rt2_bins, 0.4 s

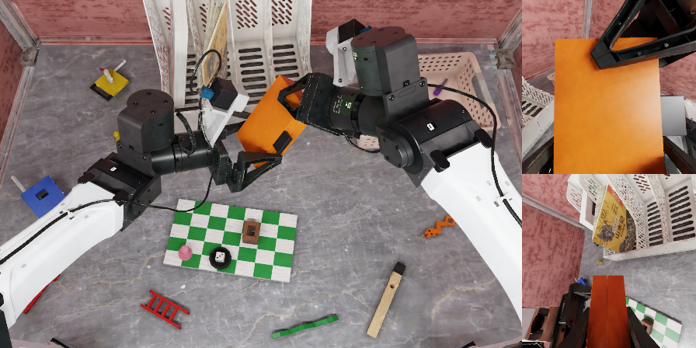R 385 -46 302, 52 63 -57, 13 -72 -68, 32. L 348 2 247, 33 -91 -26, -88 -39 25, 92. Camera 12 -6 847, 42 1 -91, 2 -100 -1

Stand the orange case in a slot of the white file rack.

0 128 128 128 128 128 128 255 128 128 128 128 129 128 0
